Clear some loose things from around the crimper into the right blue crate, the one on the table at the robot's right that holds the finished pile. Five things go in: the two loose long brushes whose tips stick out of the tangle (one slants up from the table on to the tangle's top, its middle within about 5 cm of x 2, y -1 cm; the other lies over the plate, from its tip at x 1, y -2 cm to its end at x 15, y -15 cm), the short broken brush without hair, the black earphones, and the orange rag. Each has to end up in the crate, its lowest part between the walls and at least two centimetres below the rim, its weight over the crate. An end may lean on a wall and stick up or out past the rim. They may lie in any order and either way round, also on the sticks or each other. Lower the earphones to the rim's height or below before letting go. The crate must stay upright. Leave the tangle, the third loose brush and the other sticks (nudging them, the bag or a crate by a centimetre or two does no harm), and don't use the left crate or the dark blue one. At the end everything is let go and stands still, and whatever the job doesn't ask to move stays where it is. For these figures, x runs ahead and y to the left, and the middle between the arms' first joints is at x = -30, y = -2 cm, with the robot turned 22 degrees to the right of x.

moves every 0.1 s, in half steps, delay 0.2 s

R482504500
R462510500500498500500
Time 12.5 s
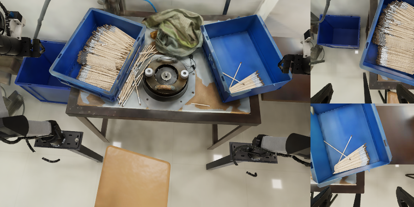C569 R625674357503587550600501492093 L382674372504588547600498495093

R413522496502496502493
R379528491504496504493
R354528490508498503491
R351528496510504503494
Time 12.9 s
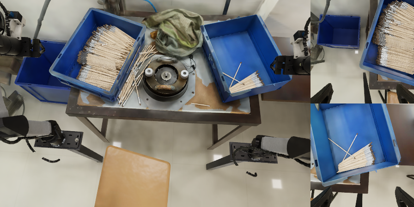C569 R615678357500588548600501499089 L382674372504588547600498495093

R354530502511510505491
R356534507511514505494
R356536511511516505491
R353540514511516505494
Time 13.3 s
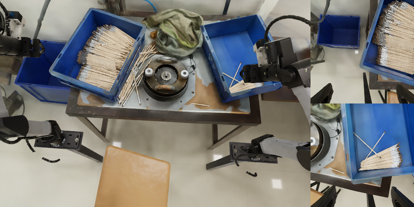C569 R586683353493587549599502511077 L382674372504588547600498495093

R349538514513516505491
R347536514513514507494
R345530515515512507491
R339518517517510510494
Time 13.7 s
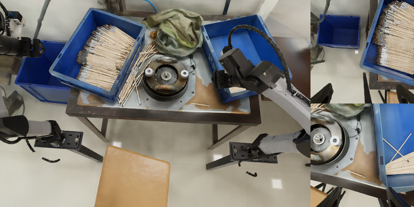C569 R559692352492587549599502513066 L382674372504588547600498495093

R335514517517506512491
R335516515515504511494
R337520513513504511491
R336524509513502509494
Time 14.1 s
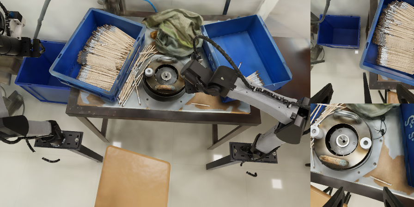C569 R532700351489585552599503515055 L382674372504588547600498495093

R340526507513500507491
R346526504513500505494
R356534505513498507491
R368544504513498509494
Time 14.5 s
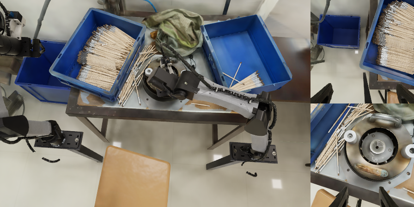C569 R499706351481582555598509520042 L382674372504588547600498495093

R394578510511500505495
R411606518510500503500
R446620525506502495500
R471618529505502491500
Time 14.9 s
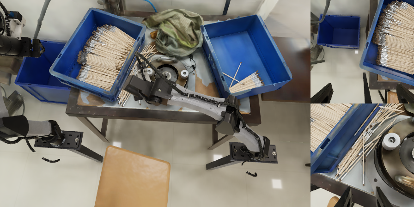C569 R480715351476579557596513523035 L382674372504588547600498495093

R482580526505502493500
R488548523506502497500
R496524518506502499500
R498510516506502499500
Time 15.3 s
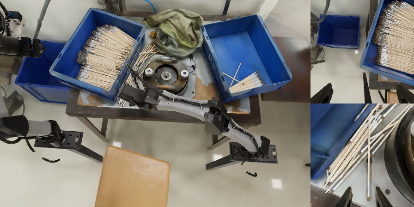C569 R475734352479580556597509523035 L382674372504588547600498495093

R501506516506502497500
R507508513506502495500
R507510513506502495500
R507510513506502495500
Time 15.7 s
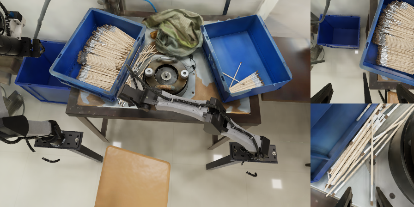C569 R474735353477580556597511523035 L382674372504588547600498495093

R509510511503502494500
R511512509503502494500
R509512507
R506506503
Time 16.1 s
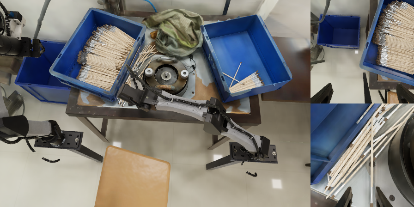C569 R474736354478579558597510523035 L382674372504588547600498495093

R504504500
R502504498
R502504498
hold
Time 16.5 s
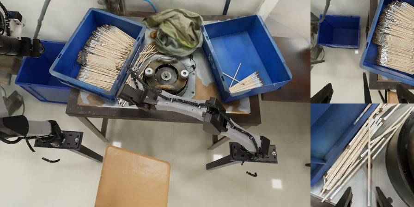C569 R474736355479578559597508523035 L382674372504588547600498495093

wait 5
R504516498498500496500
R506532497495500494500
R508544499495500492500
R510550499495502492500
R508544499495502494500
R504536500496502496500
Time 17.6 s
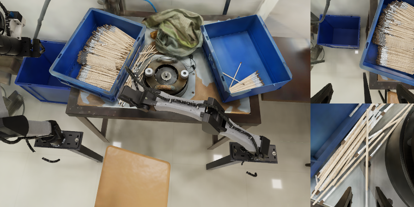C569 R476741355483580558597505523035 L382674372504588547600498495093

R498522502
R496514502498500500500
R494504503
R494504503
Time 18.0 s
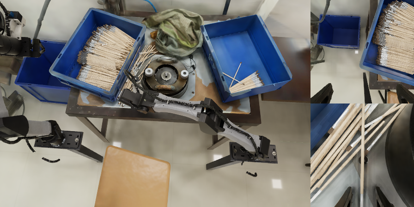C569 R477747354486581557597501523035 L382674372504588547600498495093

R496504502496502502489
R496506502496502502489
R494506501496500504482
R496506498496500504488
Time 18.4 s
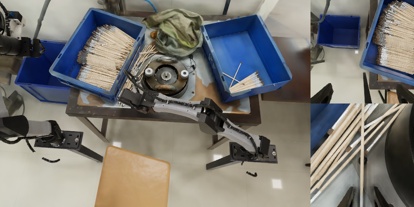C569 R477747355487581557597500522027 L382674372504588547600498495093

R496506496496500502482
R495506494496500502488
R495506494
R495506494
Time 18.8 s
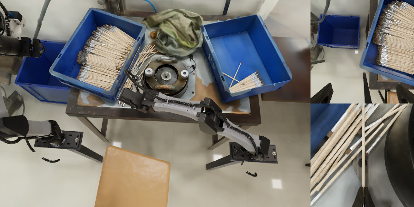C569 R477747355487581557598501522003 L382674372504588547600498495093

R497504494
R498502496
R499488494
R501474494
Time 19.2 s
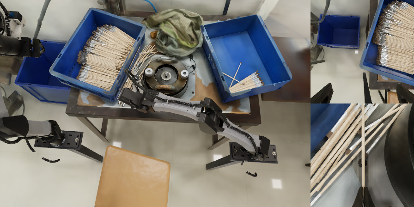C569 R477747355487581557598501521003 L382674372504588547600498495093

R507444493
R516412495500498502498
R522388498
R526362504505500508498
R523356508507500509498
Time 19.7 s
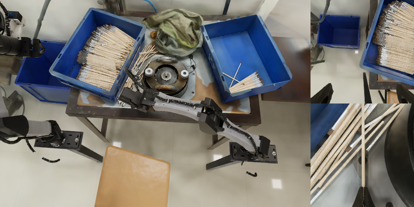C569 R478746354487583554598501522003 L382674372504588547600498495093

R515356513511500513498
R511384511511500511498
R507410509511500507498
R505424508511500507498
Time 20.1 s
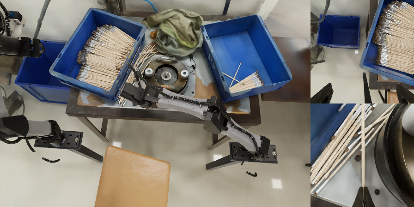C569 R480737354486584553598502521003 L382674372504588547600498495093

R503424510511500507498
R503428510511500507498
R503428510511500507498
R501432510511500507498
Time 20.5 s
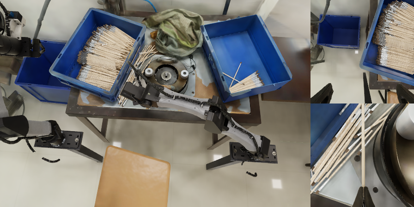C569 R481735354487584553598502521003 L382674372504588547600498495093

R501438510511500507498
R501458510509500505498
R503486506
R502510504
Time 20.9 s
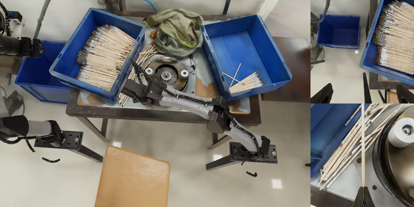C569 R481725354483581556597505522003 L382674372504588547600498495093

R502520502
R500522500
R500522500
R500520500
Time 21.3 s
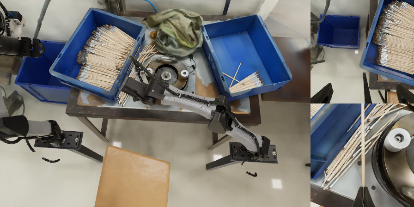C569 R481724355482580557597505522003 L382674372504588547600498495093

R500518500
R500514500
R500512500
R500512500
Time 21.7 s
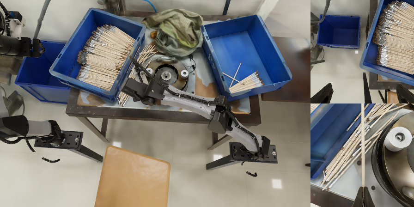C569 R481725355483580557597505522003 L382674372504588547600498495093

R500510500
R500510500
R500510498
R500510498
R500506498
hold
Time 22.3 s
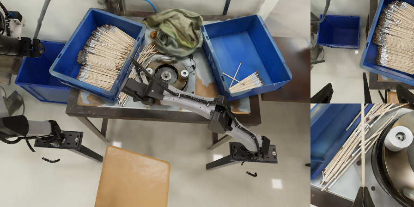C569 R481726355483581557597504522003 L382674372504588547600498495093

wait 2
R508486503
R517472506
R548440520498502500498
R575406531496504500498
R613388546494506505498
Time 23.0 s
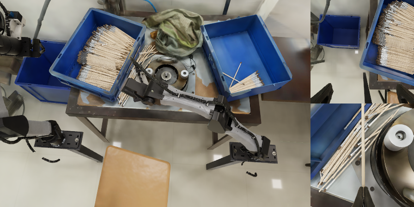C569 R482727356485581556598503522003 L382674372504588547600498495093

R634378556495506509498
R650400556495504509498
R640422559495502511498
R634444556495498509498
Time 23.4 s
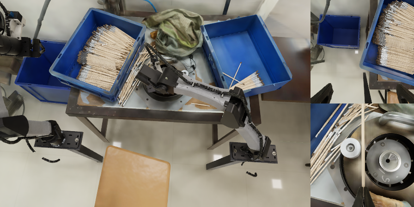C569 R502719364493584554599499515003 L382674372504588547600498495093

R630452556495498509498
R630450556497496510498
R630446556497496510498
R632444556499496510498
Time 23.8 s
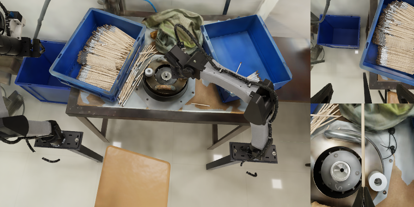C569 R531715377498587549600498508003 L382674372504588547600498495093

R630444556499494510498
R631450552499494508498
R631452552497492506498
R631456550496492504498
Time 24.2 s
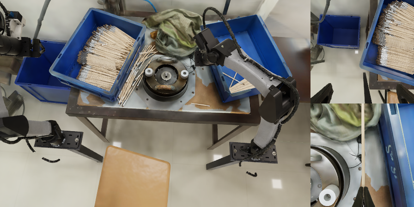C569 R554712388499589547600499503003 L382674372504588547600498495093

R629460548496492504498
R611476544499492506498
R590502540498490504498
R555562527496488504498
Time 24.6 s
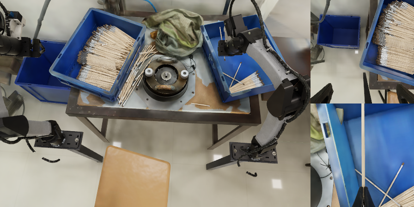C569 R582710399502590544600499497003 L382674372504588547600498495093

R528606521498488504498
R505626514499488506498
R494616519505490508498
R489580529513492509498
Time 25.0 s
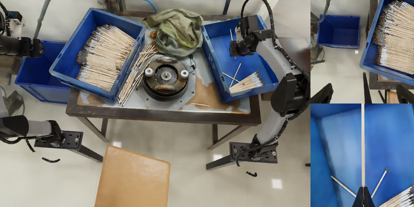C569 R593722400503592539600497498003 L382674372504588547600498495093

R485556532517494508498
R485532532517494508498
R484520528513496509498
R486506521511496507498
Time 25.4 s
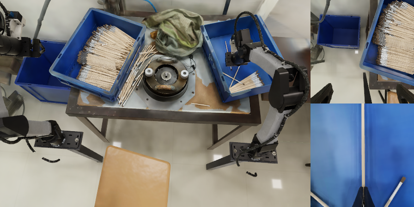C569 R593741401502593538600497500003 L382674372504588547600498495093

R487494515509496507498
R489490509507496507520
R489490507505496508520
R488488505503496506515
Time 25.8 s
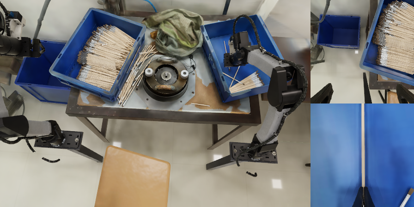C569 R593743402502591540600498500005 L382674372504588547600498495093

R488490503503496506500
R488490503503496506500
R490490503503496506500
R492490503
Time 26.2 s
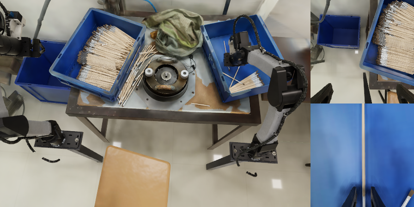C569 R593743403500591541600499501022 L382674372504588547600498495093

R496490502
R498490502
R500492502
R500492502
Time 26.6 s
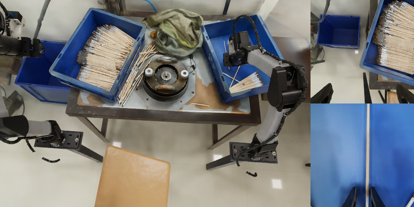C569 R592743403498591541600501502022 L382674372504588547600498495093

R502492502
R502492502
R502492502
R502492502
R500492500
R500494500
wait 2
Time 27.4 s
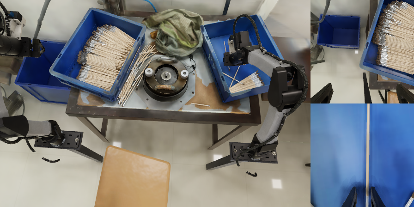C569 R592742403498591542600501502022 L382674372504588547600498495093

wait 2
R498486498 L518506498502502500500
R494468499 L534512497
R486418499496498498500 L577528491508506499487
R478370504 L609534486514508501487
R464332503498496500500 L635540485520508500481
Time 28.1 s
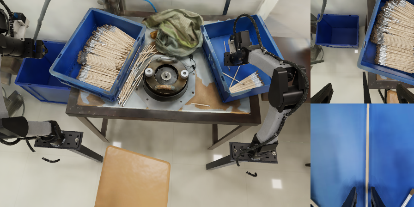C569 R592741402498591541600501502022 L386677372505589546600498492091

R453326486494496499500 L640536493524504498488
R414366464486494497505 L637538501526498496483
R387410446478496496505 L637540507526494496489
R359478435471498493508 L637538509528492493482
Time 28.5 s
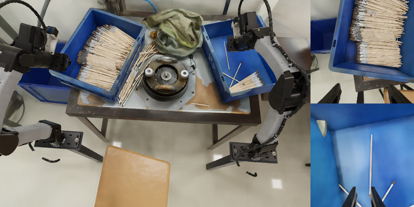C569 R586713408495588547600502505023 L410686366512587547597499476067

R347532436467500491506 L642538511529492493488
R365590450467504489507 L644542513527492491483
R383614469473506488500 L648542510527494491489
R430644499481510490500 L650540510527496489482
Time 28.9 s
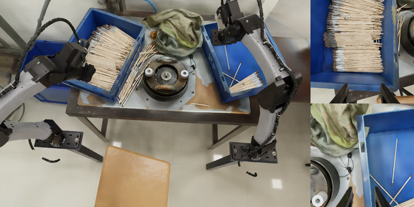C569 R561700401491590543599504513033 L435695362516584553595502468045

R460660526489510491500 L651540508529498489488
R486658542495510494500 L642556513527500489483
R490650547498506496500 L634568518527502489489
R494616543 L601594533525500488494
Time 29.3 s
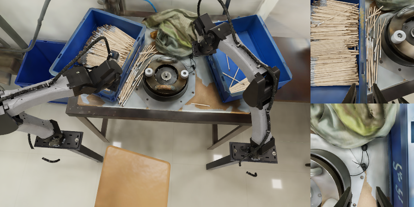C569 R548722398495595532599501513036 L463707360519578559592506462021

R495584537 L574616541521500488500
R498552524 L544614546517498490500
R497538514 L536598545517500488500
R501536508 L528558544517500488500
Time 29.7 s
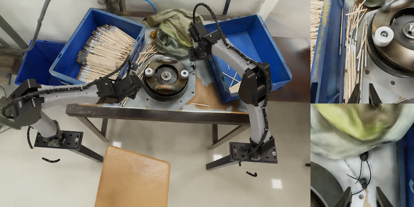C569 R547734403495594533599501512036 L475726362521575562591508460015

R504538504495502494500 L520534538515500489500
R504538502495502494500 L515506529513500491500
R504540500493502495500 L508498519511500493500
R506536499495502494500 L501498514508498497500
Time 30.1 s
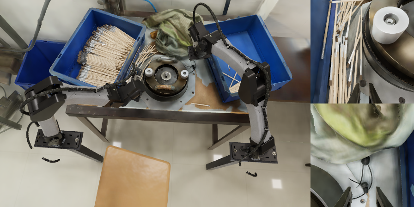C569 R546734404494594535599502512036 L479738366525571565591506459015

R504522500 L495502511506498501500
R504506502 L493504509
L491504509504498504500
L491506509
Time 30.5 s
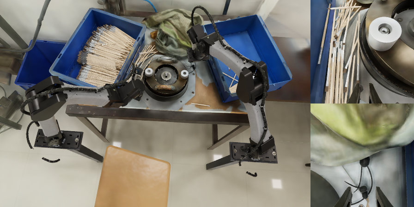C569 R547739404496595532599500511036 L480737367527570566591504459015

L491506507
L494504505
hold
hold
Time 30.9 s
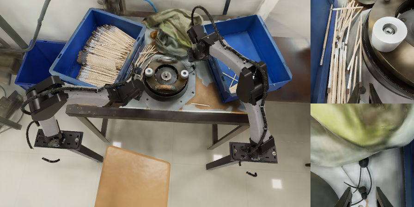C569 R547739404497594533599500511036 L479738368526569568591506459015

hold
hold
R500512502 L501514506
R500526504502500502500 L503530514
R501538506 L504542520
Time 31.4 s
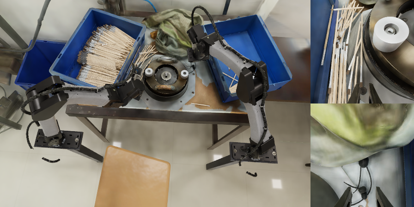C569 R547739404496594533599500511036 L479738368526569568591506460015

R501546508502500502500 L506544520
R497538512 L510534517
R497540510 L515526513
R499536506498498500500 L515518509499502494500
